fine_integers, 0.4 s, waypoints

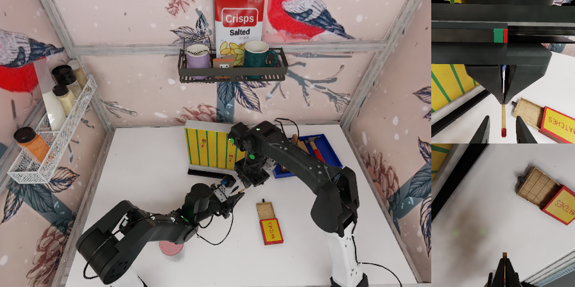R 322 -46 148, -5 7 -100, -82 -57 0, 3. L 301 -15 142, 55 -80 -25, -83 -56 0, 30. Camera -121 64 888, 65 0 -76, -2 -100 -1
32196,-4635,14806,-27446,14431,1226,289,30110,-1451,14234,18669,-9895,14493,2973

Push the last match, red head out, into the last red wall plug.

32242,-4621,14766,-27440,14393,1200,0,30163,-1452,14286,18657,-9904,14442,0
